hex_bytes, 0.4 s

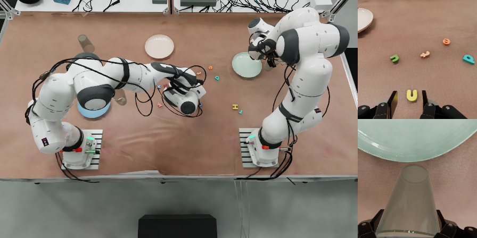R 623 1111 783, 62 77 -14, 18 4 98, 79. L 87 1120 600, 11 70 70, 99 0 -16, 42. Camera 1193, 1 94 33, 100 -1 0

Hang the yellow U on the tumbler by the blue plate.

7F480C8068077FC7FC59F80080080080080080089B
